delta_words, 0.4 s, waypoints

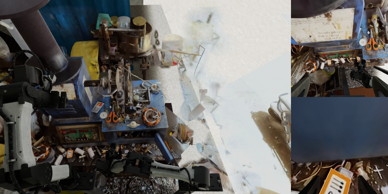R -189 1197 385, 2 48 88, 100 0 -3, 56. L -380 631 411, 1 88 47, 100 -1 0, 94. Camera 933, 1 82 57, 100 -2 0

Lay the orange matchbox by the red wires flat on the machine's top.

R down 2 near 3 tipnear 1 close 15 L right 0
